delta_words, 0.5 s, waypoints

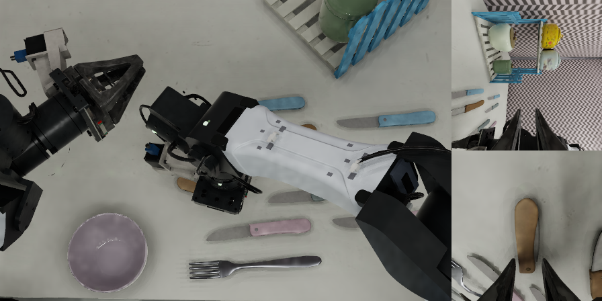R -10 834 222, 0 100 0, 26 0 97, 35. L -122 649 331, 76 2 64, 1 -100 2, 20. Camera 853, -1 95 32, 100 1 0

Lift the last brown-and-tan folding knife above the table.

R right 4 down 5 near 3 tipright 1 open 1 L right 0 tipaway 0 open 1
